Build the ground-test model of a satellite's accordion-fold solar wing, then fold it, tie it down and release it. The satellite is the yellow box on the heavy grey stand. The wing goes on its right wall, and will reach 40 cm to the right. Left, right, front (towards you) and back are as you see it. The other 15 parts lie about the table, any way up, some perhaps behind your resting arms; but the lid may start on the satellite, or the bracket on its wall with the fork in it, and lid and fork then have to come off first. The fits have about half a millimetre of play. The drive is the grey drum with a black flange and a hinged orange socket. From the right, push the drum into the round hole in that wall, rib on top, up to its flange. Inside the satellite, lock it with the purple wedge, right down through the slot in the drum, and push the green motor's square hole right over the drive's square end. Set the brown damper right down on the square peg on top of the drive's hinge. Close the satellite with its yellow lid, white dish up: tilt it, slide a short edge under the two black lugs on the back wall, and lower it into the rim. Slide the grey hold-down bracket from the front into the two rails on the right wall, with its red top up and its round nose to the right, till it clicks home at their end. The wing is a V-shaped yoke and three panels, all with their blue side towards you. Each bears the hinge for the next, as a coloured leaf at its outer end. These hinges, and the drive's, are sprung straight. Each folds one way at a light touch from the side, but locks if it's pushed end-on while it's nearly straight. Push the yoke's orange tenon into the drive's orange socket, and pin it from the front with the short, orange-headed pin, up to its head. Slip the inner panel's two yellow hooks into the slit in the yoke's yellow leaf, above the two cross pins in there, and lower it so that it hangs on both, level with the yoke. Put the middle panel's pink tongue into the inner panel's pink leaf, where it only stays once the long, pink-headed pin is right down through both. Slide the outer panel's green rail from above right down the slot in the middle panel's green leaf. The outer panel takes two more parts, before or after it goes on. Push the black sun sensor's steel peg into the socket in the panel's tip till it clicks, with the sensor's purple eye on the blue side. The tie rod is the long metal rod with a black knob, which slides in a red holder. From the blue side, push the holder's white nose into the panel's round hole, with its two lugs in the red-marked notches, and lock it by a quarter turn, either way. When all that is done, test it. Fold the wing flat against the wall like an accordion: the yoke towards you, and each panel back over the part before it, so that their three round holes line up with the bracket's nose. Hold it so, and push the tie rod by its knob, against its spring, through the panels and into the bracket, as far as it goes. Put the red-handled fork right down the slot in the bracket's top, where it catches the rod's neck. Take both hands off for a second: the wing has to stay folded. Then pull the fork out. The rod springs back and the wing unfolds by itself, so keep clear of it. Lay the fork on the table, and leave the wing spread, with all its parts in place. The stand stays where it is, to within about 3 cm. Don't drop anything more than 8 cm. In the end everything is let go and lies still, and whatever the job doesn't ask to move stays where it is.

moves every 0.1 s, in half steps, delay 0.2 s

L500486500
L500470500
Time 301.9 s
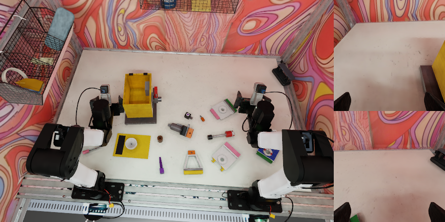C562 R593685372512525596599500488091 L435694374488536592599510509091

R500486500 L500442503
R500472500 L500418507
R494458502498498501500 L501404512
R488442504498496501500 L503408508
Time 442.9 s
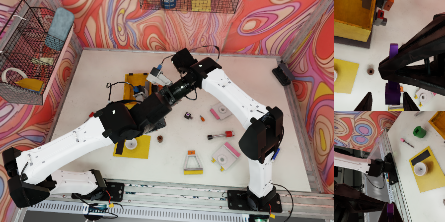C562 R488655336419547465524582552004 L492658328523582553592464515039

R539594536490508480497
R544598532489508478497
R544598530489508478497
R555608531488508477497
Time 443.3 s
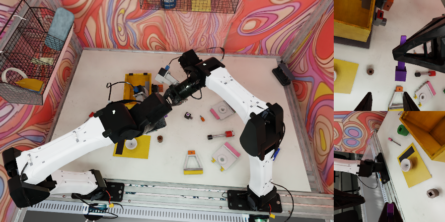C562 R494662341420551468533581549004 L492658328523582553592464515039

R549596526487508479497
R551600522487506479497
R556600516486506478497
R565606517483506477497
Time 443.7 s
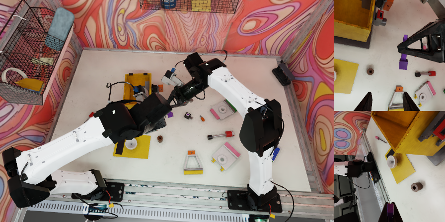C562 R500671346423556470541580545004 L492658328523582553592464515039

R555594514486506481497
R562594507483506480497
R566592496482504479497
R576598496481506477497
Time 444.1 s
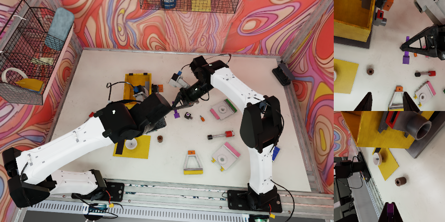C562 R507680349426561471548578540004 L492658328523582553592464515039

R562584494482504479497
R560538463486502481497
R556488434491500482497
R552446405497500482497
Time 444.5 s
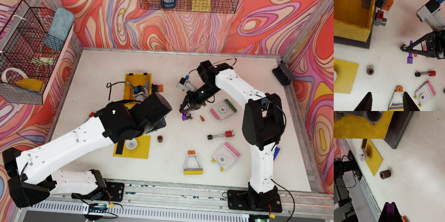C562 R516688350430565471556576535004 L492658328523582553592464515039

R543406394508498487497
R540400389510500490497
R541416383507502490497
R541452390501502487497
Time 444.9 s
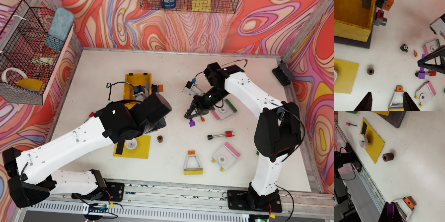C562 R522678338433570474560571537004 L492658328523582553592464515039

R539474402496504488497
R539484412496504488497
R530498436493504488497
R530498436494502489497
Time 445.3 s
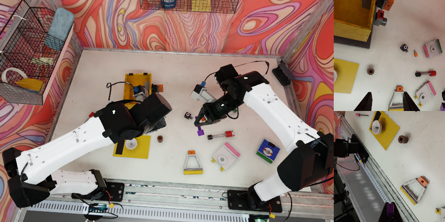C562 R527664323434572480561567542004 L492658328523582553592464515039

R532502429496504491497
R539502414497504490497
R532502432498502491497
R533504433498502491497
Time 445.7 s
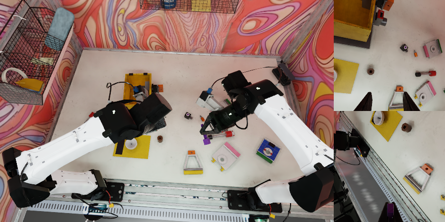C562 R531661313435574482563565543004 L492658328523582553592464515039

R536516431497504490497
R542522419497504490497
R534516435498504491497
R534520438498504491497
